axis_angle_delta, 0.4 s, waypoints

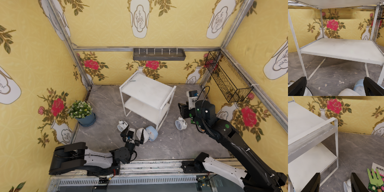R 266 -181 336, 88 22 -43, 22 -97 -4, 46. L 191 100 179, 96 -28 3, -28 -96 -3, 92. Camera -130 61 894, 64 -2 -77, -2 -100 1

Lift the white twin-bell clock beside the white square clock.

right position: -3.8 12.4 6.4; rotation: -0.31 0.28 0.91 14.0; gripper: 4.5
left position: -11.1 -6.4 3.6; rotation: -0.15 -0.07 -0.99 15.3
